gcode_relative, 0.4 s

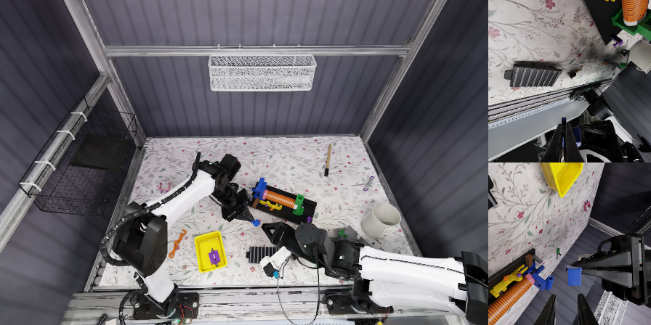R 182 -18 167, 60 67 -43, -2 55 83, 24. L 223 33 155, -27 -62 -74, 38 -78 51, 4. Camera -123 62 872, 63 -1 -78, -2 -100 0

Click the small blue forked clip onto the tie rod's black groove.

T1 G91 G1 X-0.2 Y-0.8 Z-1.6 A-0.2 B0.2 C-0.1 S24.0
T2 G91 G1 X1.3 Y-0.3 Z-1.4 A0.2 B0.1 C0.0 S0.0
